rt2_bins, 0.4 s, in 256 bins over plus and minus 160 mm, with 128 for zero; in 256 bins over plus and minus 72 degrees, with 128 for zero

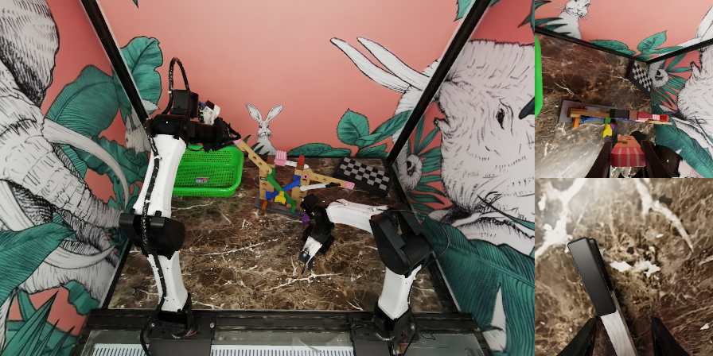R 252 -126 16, -13 8 -99, 61 79 -2, 49. L 462 158 375, 47 -68 -56, -10 -68 73, 26. Camera -122 54 879, 64 0 -77, 1 -100 1

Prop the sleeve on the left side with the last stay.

0 128 128 128 128 129 128 120 128 128 128 128 128 128 255
